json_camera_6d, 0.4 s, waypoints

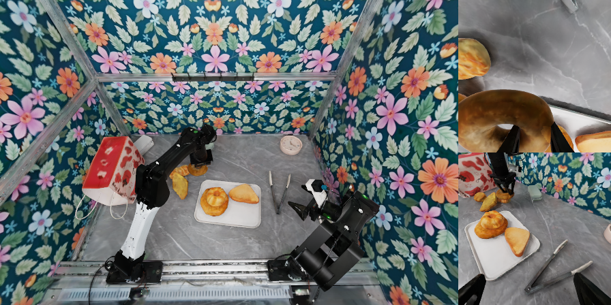R 262 163 731, -67 -28 68, 70 -55 46, 92. L -127 65 951, 1 52 85, 98 -19 11, 30. Camera 884, 0 -63 -77
{"right": {"position": [0.262, 0.163, 0.731], "rotation": [-0.247, -0.782, -0.572, 0.695, -0.554, 0.458], "gripper": 0.092}, "left": {"position": [-0.127, 0.065, 0.951], "rotation": [-0.214, -0.831, 0.513, 0.977, -0.185, 0.106], "gripper": 0.030}}

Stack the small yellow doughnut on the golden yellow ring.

{"right": {"position": [0.262, 0.163, 0.730], "rotation": [-0.247, -0.783, -0.572, 0.695, -0.554, 0.458], "gripper": 0.093}, "left": {"position": [-0.075, 0.101, 0.875], "rotation": [0.035, -0.846, 0.532, 0.999, 0.013, -0.045], "gripper": 0.026}}
